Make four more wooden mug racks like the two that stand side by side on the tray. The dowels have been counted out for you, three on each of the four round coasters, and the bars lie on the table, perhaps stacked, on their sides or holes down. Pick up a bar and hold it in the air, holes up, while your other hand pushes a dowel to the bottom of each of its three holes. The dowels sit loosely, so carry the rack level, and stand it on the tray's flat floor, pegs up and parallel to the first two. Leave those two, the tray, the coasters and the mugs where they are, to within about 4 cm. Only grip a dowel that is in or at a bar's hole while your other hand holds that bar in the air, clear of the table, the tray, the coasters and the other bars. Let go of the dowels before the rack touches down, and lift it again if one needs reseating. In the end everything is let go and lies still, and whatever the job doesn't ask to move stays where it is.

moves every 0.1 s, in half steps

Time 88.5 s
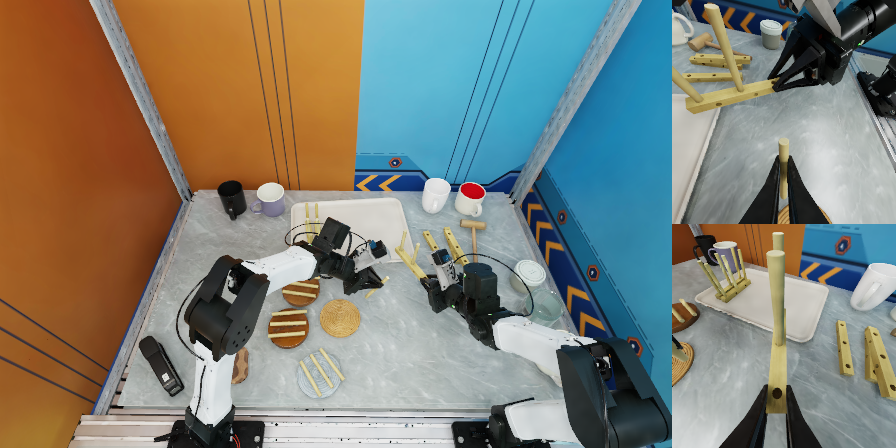C550 R562692369458552574587500549018 L533689364585553496506483402008

L549362531501476430494
L547362528504476431494
L548366525504476431494
L551374521506476432494
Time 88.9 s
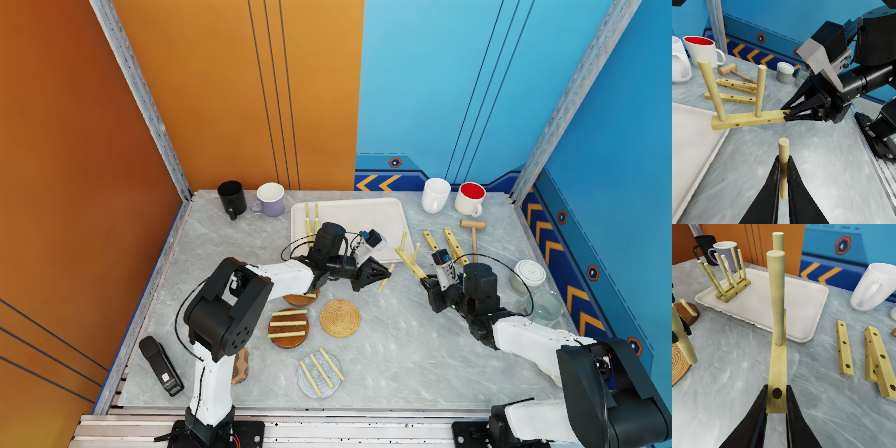C550 R562692369458552574587500549018 L538682368595531508517473405008

L554394522506476432494
L552420523503474434494
L546440524501474439494
L538436521504476445494
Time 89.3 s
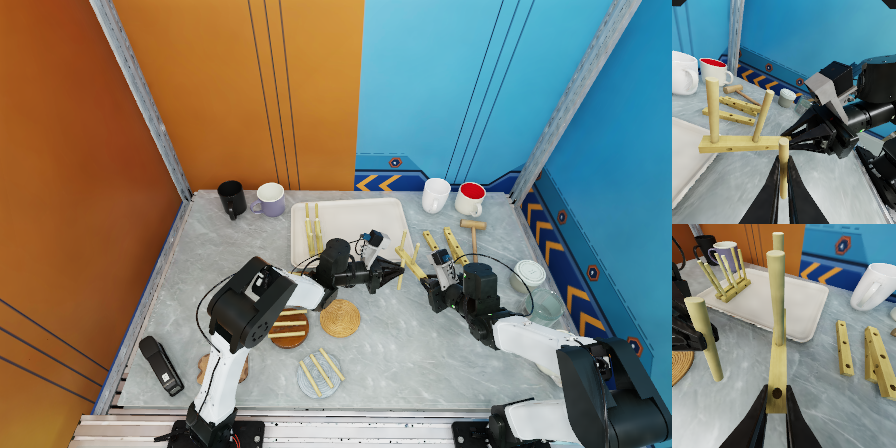C550 R562692369458552574587500549018 L547683370598511518521462410008

L525422519508480453494
L520416517513484460494
L517418516515488468494
L520428513515490472494
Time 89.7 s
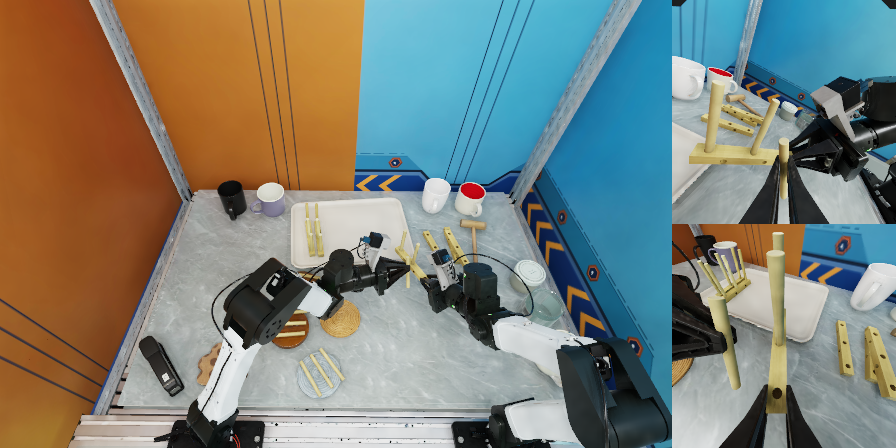C550 R562692369458552574587500549018 L550682372597501525523458412008

L518434509515494477494
L517436507516496479494
L517438507516498483494
L519440506516498483494
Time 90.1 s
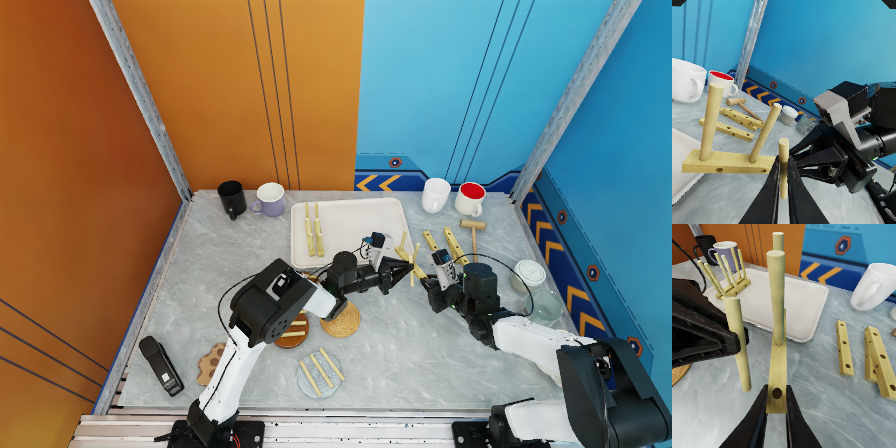C550 R562692369458552574587500549018 L552681373596497528524457413008

L520442504515498486494
L514444502515498486494
L510444502515500486494
L506444504515500486494
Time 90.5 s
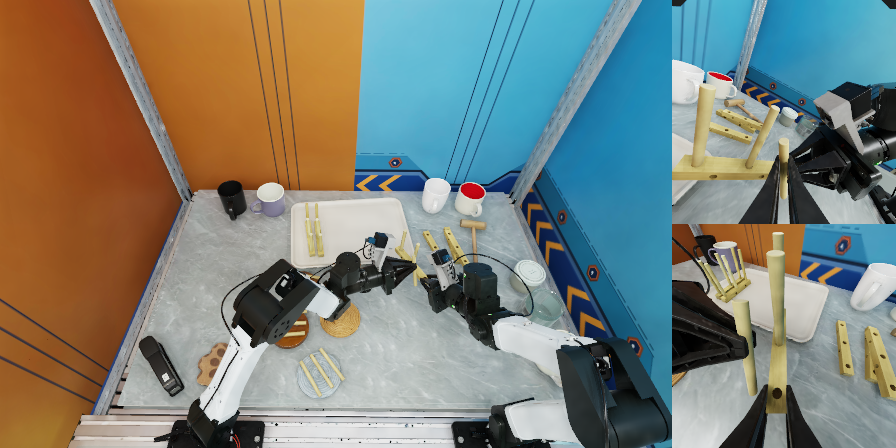C550 R562692369458552574587500549018 L554682373596496528524457413008

L504442503516500487494
L504440503516500487493
L503440501516500487493
L503444501514500488494
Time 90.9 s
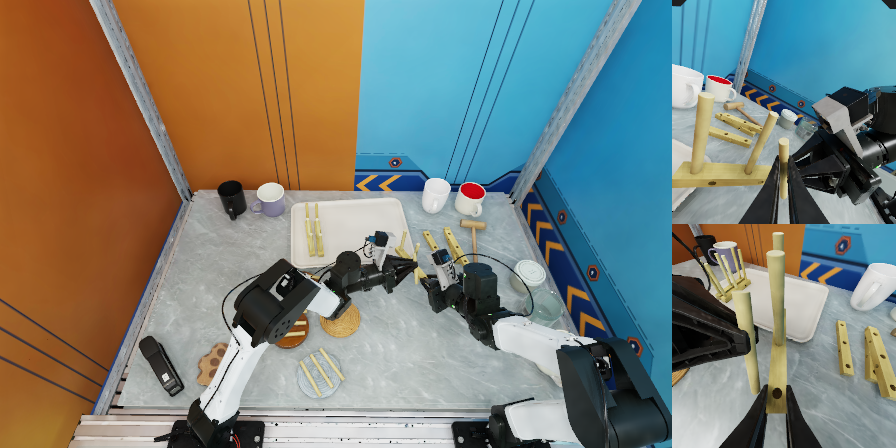C550 R562692369458552574587500549018 L554679373596494528523458412008

L502454499511500490494
L499466498508500494493
L499474498506500495494
L499478498
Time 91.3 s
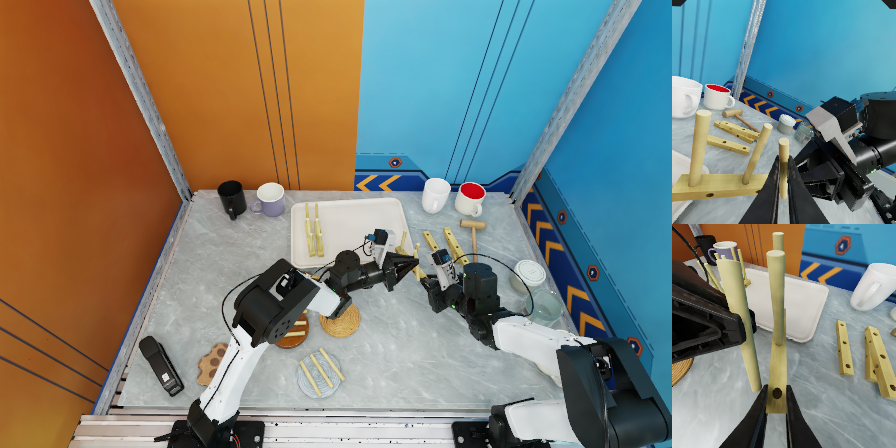C550 R562692369458552574587500549018 L555676374596490528521460411008

L499482498
L502488499
L502496499
hold
